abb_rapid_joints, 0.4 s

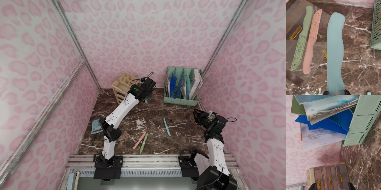R joints -30 49 26 2 -44 75, 297 -345 213, 93 26 -26, -25 -7 -97, 33. L joints -41 115 132 -73 -22 -39, 400 33 300, 63 -7 -78, 2 -99 11, 18. Camera -93 40 898, 63 2 -77, 0 -100 -2
T_ROB_R: MoveAbsJ [-29.8,48.6,25.9,1.6,-43.9,74.7], vmax, fine, tool0;
T_ROB_R: g_MoveTo 33.5;
T_ROB_L: MoveAbsJ [-41.2,115.4,132.5,-72.8,-21.6,-38.6], vmax, fine, tool0;
T_ROB_L: g_MoveTo 18.2;

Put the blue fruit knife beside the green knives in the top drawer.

T_ROB_R: g_MoveTo 34.0;
T_ROB_L: MoveAbsJ [-33.1,118.8,131.2,-65.4,-12.3,-27.8], vmax, fine, tool0;
T_ROB_L: g_MoveTo 0.0;
